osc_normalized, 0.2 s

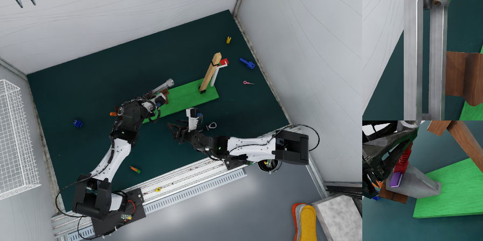R 231 -38 145, 82 49 -30, 19 -72 -67, 56. L 380 14 168, 69 -60 -40, -69 -36 -63, 28. Camera 9 12 1093, 23 -8 -97, -34 -94 0

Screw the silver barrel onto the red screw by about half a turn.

[0.000, 0.000, 0.000, 0.000, 0.000, 0.000, -0.23, -0.002, -0.002, 0.001, 0.000, 0.000, 0.000, 1.00]
